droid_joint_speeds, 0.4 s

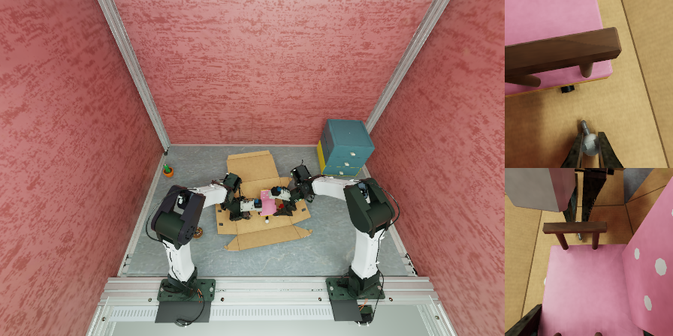R joints 24 115 69 -26 -48 -67, 320 -30 52, -11 76 -64, 99 15 0, 78. L joints -23 105 58 -30 29 65, 285 89 24, -3 -53 -85, -100 4 1, 17. Camera -130 85 869, 64 -2 -77, -1 -100 2

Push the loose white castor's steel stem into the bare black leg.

[0.00, 0.00, 0.00, 0.00, 0.00, 0.00, 0.23, 0.04, 0.16, 0.16, -0.12, 0.03, 0.20, 0.97]
